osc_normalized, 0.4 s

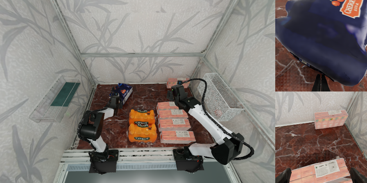R 370 -240 284, 80 -24 -55, -24 -97 8, 91. L 431 242 73, 76 0 -65, 0 -100 0, 0. Camera -116 57 901, 64 0 -77, -1 -100 -1

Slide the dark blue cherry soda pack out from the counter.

[0.000, 0.000, 0.000, 0.000, 0.000, 0.000, -0.97, -0.059, 0.060, 0.036, 0.016, -0.017, 0.032, 1.00]
